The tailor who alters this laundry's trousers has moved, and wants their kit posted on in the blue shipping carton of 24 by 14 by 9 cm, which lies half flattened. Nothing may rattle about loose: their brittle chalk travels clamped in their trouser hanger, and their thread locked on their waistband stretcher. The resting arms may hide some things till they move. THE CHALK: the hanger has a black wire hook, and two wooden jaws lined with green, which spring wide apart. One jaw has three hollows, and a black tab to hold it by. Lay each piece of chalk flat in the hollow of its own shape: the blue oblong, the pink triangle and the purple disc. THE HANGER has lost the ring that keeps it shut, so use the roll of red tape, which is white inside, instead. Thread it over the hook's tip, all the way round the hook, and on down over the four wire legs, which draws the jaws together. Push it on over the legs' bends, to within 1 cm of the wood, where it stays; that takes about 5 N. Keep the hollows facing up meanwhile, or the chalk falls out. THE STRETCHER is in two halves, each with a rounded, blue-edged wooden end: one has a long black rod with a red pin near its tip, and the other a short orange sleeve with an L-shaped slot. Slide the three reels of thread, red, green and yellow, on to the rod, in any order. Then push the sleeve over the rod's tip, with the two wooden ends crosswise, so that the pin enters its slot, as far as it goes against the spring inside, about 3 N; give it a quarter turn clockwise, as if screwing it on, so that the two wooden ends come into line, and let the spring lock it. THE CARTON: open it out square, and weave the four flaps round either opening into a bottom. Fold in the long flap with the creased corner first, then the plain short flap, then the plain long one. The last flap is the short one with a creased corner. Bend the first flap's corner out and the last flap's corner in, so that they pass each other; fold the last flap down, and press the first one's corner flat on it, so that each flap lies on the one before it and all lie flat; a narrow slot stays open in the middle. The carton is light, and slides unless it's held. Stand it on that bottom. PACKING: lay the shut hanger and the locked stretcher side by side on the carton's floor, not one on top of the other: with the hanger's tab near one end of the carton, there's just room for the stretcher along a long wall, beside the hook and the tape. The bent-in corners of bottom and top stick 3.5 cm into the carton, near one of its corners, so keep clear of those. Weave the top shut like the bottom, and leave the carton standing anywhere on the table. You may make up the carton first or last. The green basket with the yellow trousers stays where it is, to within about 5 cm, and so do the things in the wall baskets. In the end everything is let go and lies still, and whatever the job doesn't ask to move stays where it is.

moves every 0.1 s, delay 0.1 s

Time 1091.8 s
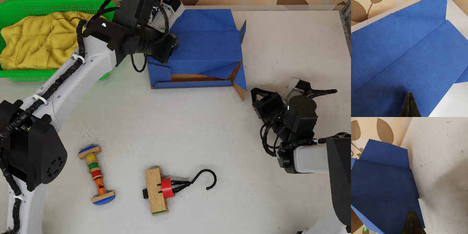C567 R550693354464536586545587482000 L499670373555573540574479437000

R469504492 L483552478483499512500
R470504497497502501500 L483552478483499512500
R472504501498503501500 L483552478483499512500
R474505510498503501500 L483552479483499512500
R476505517498504501500 L483552478483499512500
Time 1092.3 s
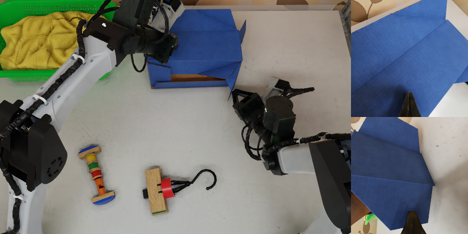C567 R536694353461537584546587484000 L499670373555573540574479437000

R481506523498504501500 L483552478483499512500
R486508526498504501500 L483552478483499512500
R493511528498503500500 L483552478483499512500
R497513529497503500500 L483552479483499512500
R500512519496502500500 L483552478483499513500
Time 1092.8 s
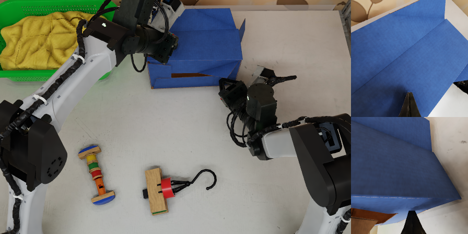C567 R529695364461535585546588485000 L499670373555573541575479437000

R502510509496502500500 L484552477482499513500
R504504486496502500500 L484552477482499512500
R506499471496502500500 L485552477482499512500
R506498469496502500500 L485552477482499512500
R507485467498502500500 L485552477482499512500
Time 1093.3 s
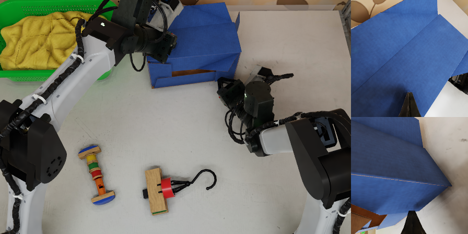C567 R529697363461537584546587483000 L499670374555573541575479437000

R504478466499502499500 L485552476482499512500
R503485469 L484552477482499512500
R501483469497501496500 L485552476482499512500
R501482469495500493500 L484552476482499512500
R499476469494499489500 L485552476482499512500
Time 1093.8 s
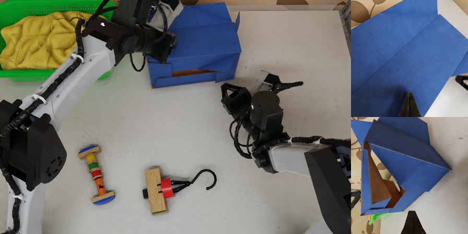C567 R530687353461535585546587486000 L499670374555573541575479437000

R497469473494499487500 L485552476482499512500
R496472484492499485500 L484552476482499512500
R495473495490499484500 L485552476482499512500
R499487497491500487500 L485552476482499512500
R503503493491500490500 L484552476482499512500
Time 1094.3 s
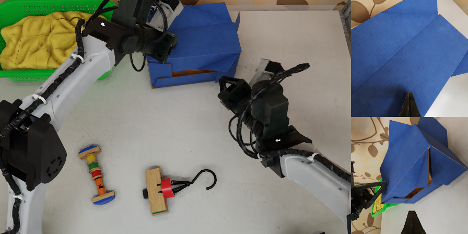C567 R526668350461538584556582489000 L499670374555573541575479437000

R506516488491501492500 L484552476482499512500
R505514490493501495500 L485552476482499512500
R504507493496502496500 L484552476482499512500
R503503494498502497500 L485552476482499512500
R503502495498502498500 L484552476482499512500
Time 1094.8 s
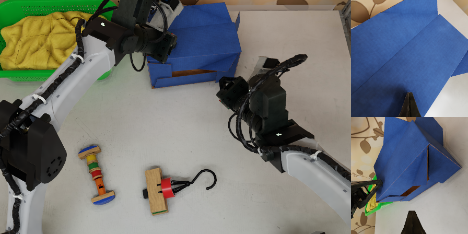C567 R526670348463545581561578485000 L499670374555573541575479437000

R503501495 L484552476482499512500
R503501495 L484552476482499512500
R503501495 L485552476482499512500
R502501495 L485552476482499512500
R502500495 L484552476482499512500
R502500495 L484552476482499512500
R502499496 L485552476482499512500
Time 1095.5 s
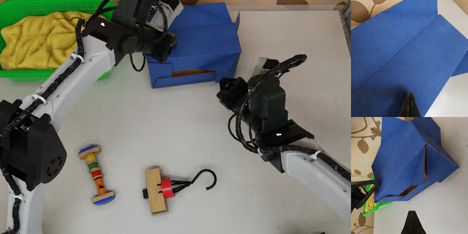C567 R526671348464547581562577483000 L499670374555573541575479437000

R502498496 L485552476482499512500
R502498496 L484552476482499512500
R502498496 L485552476482499512500
R502498496 L485552476482499512500
R502498496 L484552476482499512500
R501499497 L484552476482499512500
R500501498 L485552476482499512500
R500503498 L485552476482499512500
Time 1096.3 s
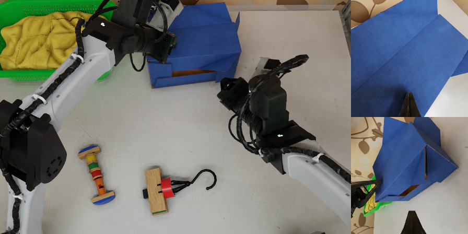C567 R527670347464546581562577483000 L499670374555573541575479437000

R501503499 L485552476482499512500
R500502499 L484552476482499512500
R500502499 L484552476482499512500
R500503507500499500500 L484552476482499512500
R500503516500497500500 L485552476482499512500
R500504524500496500500 L485552476482499512500
R499504529500494500500 L484552476482499512500
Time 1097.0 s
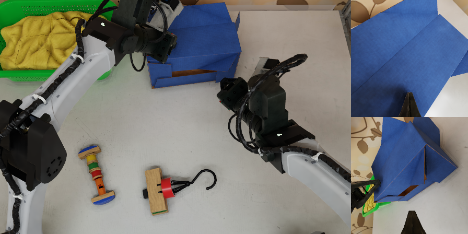C567 R527671349465547581563576483000 L499670374555573541575479437000

R499503530500493500500 L484552476482499512500
R497502529501492501500 L484552476482499512500
R499506524501493501500 L484552476482499512500
R501511518501493501500 L485552476482499512500
R504516510501494501500 L485552476482499512500
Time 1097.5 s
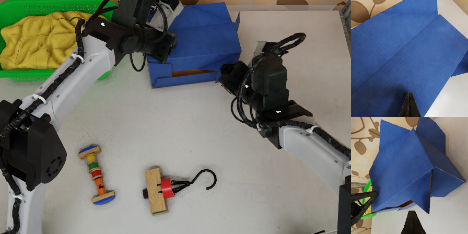C567 R528672359461548578564576485000 L499670374555573541575479437000

R506518506502495501500 L484552476482499512500
R507519507502496501500 L484552476482499512500
R508526507501497501500 L485552476482499512500
R506528513 L485552476482499512500
R505527517 L484552476482499512500
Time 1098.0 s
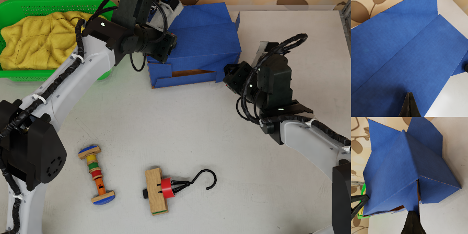C567 R531677362459548578564576488000 L499670374555573541575479437000

R502519521 L485552476482499512500
R500510527 L484552476482499512500
R499500523503498501500 L484552476482499512500
R500498516504499501500 L485552476482499512500
R500498509503499501500 L485552476482499512500
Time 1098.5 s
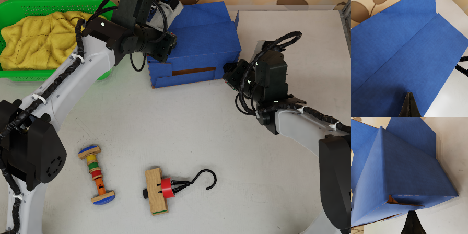C567 R531684367458550576565575486000 L498670374555573542575479437000

R500498508503499502500 L485552476482499512500
R503498493503500500500 L485552476482499512500
R505497478504501499500 L485552476482500512500
R507497469504502498500 L485552476482500512500
R520493470504505495500 L487546480483499511500
R528489478505508492500 L489540484485499511500
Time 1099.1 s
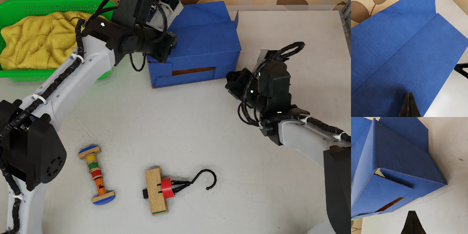C567 R534685360460551577566574485000 L498670374555573542575479437000

R533492482505509491500 L491535486486498510500
R539498482502510490500 L493529490488498509500
R545504482500511489500 L495523494491498508500
R545506482498511489500 L496519496493498507500
R544507478497513487500 L499511501496497505500
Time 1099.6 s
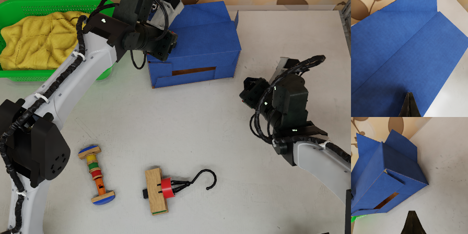C567 R545680353474548583571568483000 L499670374553575539576479438000

R541507477496513487500 L500505504498497504500
R535509479495512488500 L501502505498497503500
R531509479494513488500 L500499503498497503500
R526511479493513488500 L500495501498497502500
R522512478492512489500 L501493499498497501500
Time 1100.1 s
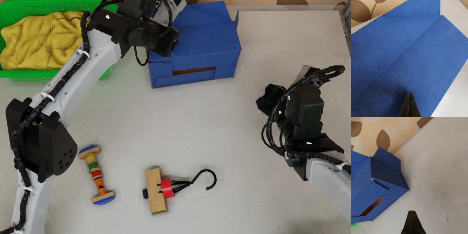C567 R557677347493551586576558472000 L500670376552576540577480439000

R516512482493509491500 L501493498
R513513484493508492500 L500495497
R512513485493507493500 L499498497
R511512485494507493500 L499499497498498501500
R511511485494507494500 L499500496
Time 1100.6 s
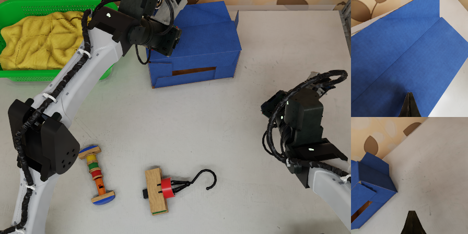C567 R562676342507554584578549462000 L500670376551576540577479440000

R510511486495507494500 L499500496
R511511486494507494500 L499501496
R509511487495506495500 L499501496498499502500
R508511490495505497500 L499501496
R506511492496504498500 L498499497
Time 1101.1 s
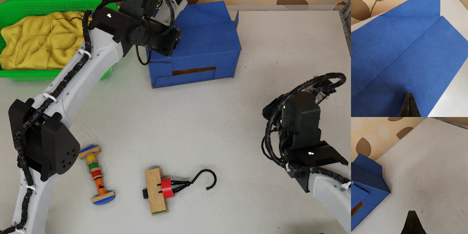C567 R565676339516555582579543456000 L500670376551577539578478441000

R505511494496503499500 L499499498
R503510495497502500500 L499498498
R503510495497502500500 L499498498
R502509496497502500500 L499498499
R502509496497502500500 L499498499
R502509496497502500500 L499498498
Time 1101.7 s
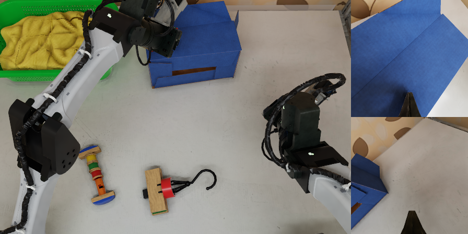C567 R565677338517556581579541455000 L500670375551577539578478441000

R502509496 L499498499
R502508496 L499498499
R502508496 L499498499
R502508497 L499498499
R502508497 L499498499
R502508497 L499497499
R502508497 L500498499
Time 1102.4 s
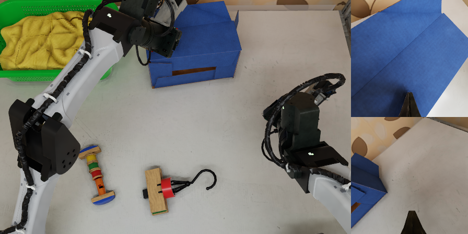C567 R565677338517556581579541455000 L500670375550577539578479441000

R502508497
R502508497
R501508497
R501507497
R501506498 L500498500
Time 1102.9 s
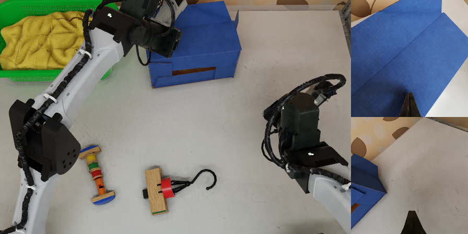C567 R566677338518556581578541454000 L500670375550578539578479442000

R500506498
R500506498
R500506498
R500506498
R500506498
R500505499
R500504499
R500503500
R500503500
R500502500
R500502500
R500502500 L501505494504502502500
R500502500 L501511488509504505500
